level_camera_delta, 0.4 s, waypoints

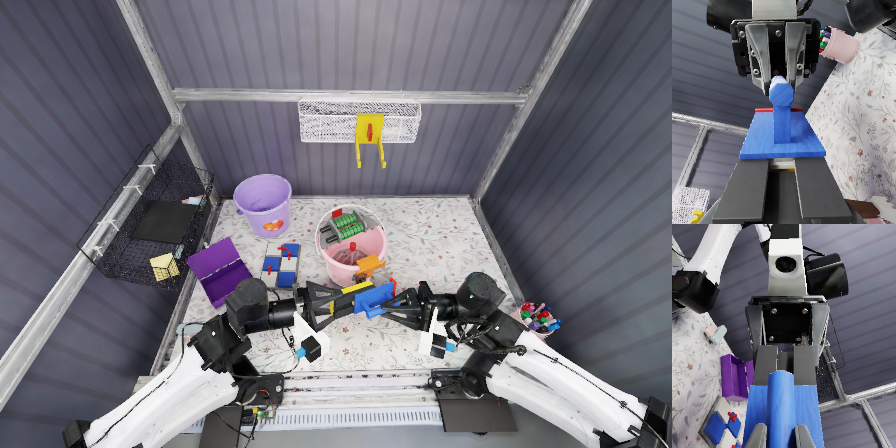R 114 569 240, -100 -1 -5, -1 -93 38, 16. L 3 572 253, 96 12 24, -3 93 -37, 56. Camera 878, 1 76 64, 100 -1 0

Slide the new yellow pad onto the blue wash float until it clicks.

R490488494494499502484 L504494500496500497459
